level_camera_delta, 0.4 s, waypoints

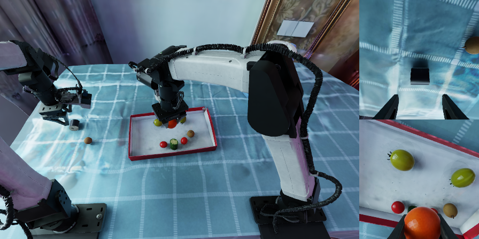R -24 477 348, 1 100 -1, 89 0 46, 38. L -404 479 376, 0 100 0, 21 0 -98, 59. Camera 551, 1 80 61, 100 -1 0

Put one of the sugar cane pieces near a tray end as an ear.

R499510502500500500497 L497510503500500500500
